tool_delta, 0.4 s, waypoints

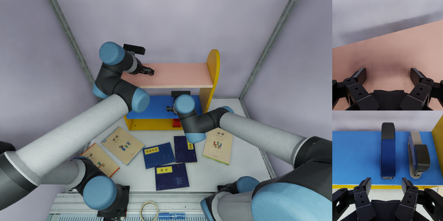R 64 653 548, -1 82 58, 100 1 1, 56. L -121 466 651, 23 73 65, 94 0 -34, 78. Camera 898, -1 77 64, 100 1 0

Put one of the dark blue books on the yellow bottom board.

R500500486500500500501 L493500506500498501501
